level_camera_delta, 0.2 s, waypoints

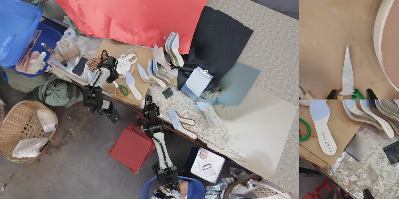R -1 1148 234, -12 72 68, 99 0 17, 30. L -281 1281 463, -5 100 6, 76 -1 65, 33. Camera 1344, 0 97 23, 100 0 0

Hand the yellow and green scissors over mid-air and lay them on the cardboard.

R499500501500502500501 L499478492499500501502
